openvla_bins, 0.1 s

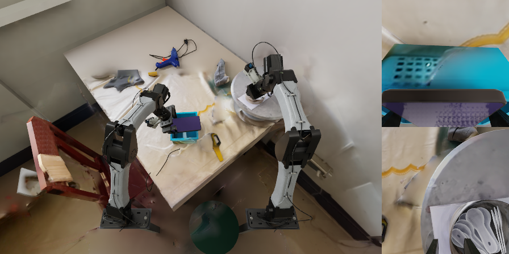R 276 -163 941, -22 3 98, 86 -46 21, 27. L -79 -13 1022, 45 44 78, -8 -85 52, 92. Camera 960, -3 -50 -86

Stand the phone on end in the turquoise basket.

128 128 128 128 128 128 71 127 127 125 130 127 129 193
